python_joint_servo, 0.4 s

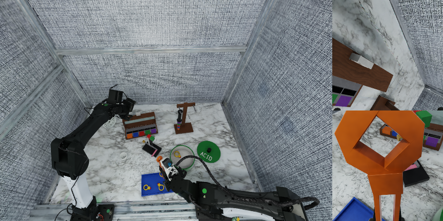R joints 75 50 23 -1 30 20, 158 -48 155, 68 60 -43, 64 -77 -6, 21. L joints -14 114 102 -35 11 -76, 514 134 203, 61 -36 -71, 59 -40 70, 86. Camera -61 -66 846, 66 -1 -76, -3 -100 -1
right.servo_j([1.307, 0.880, 0.396, -0.026, 0.518, 0.341])
right.gripper.move(0.021)
left.servo_j([-0.249, 1.981, 1.779, -0.612, 0.190, -1.332])
left.gripper.move(0.086)

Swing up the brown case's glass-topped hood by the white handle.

right.servo_j([1.379, 1.034, 0.238, 0.291, 0.612, 0.338])
right.gripper.move(0.000)
